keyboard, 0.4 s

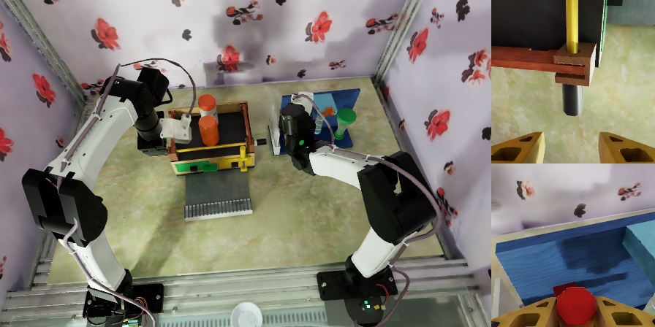R 143 677 593, 14 34 93, 99 1 -16, 20. L -253 661 470, -8 98 20, 12 21 -97, 33. Camera 841, -2 85 52, 100 2 0

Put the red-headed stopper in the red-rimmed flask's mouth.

R> r3 s6 z16
